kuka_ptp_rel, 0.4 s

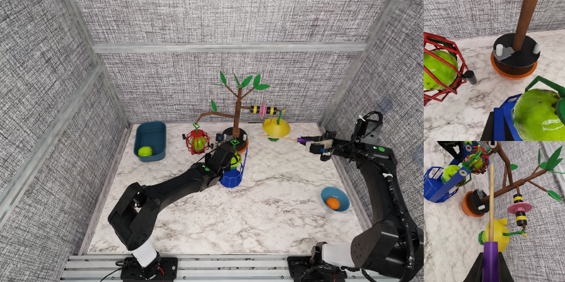R joints -17 78 76 -44 -57 -99, 354 -264 314, 61 69 -39, 61 -9 79, 16. L joints -43 96 67 -10 -29 -22, 391 42 177, 82 -12 -55, -14 -99 0, 4. Camera -123 70 887, 64 0 -77, 0 -100 -1

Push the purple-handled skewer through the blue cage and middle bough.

R: GRIP(0.0)
L: PTP_REL {A1 0.60, A2 0.39, A3 4.29, A4 -3.60, A5 0.47, A6 0.42}
L: GRIP(0.0)
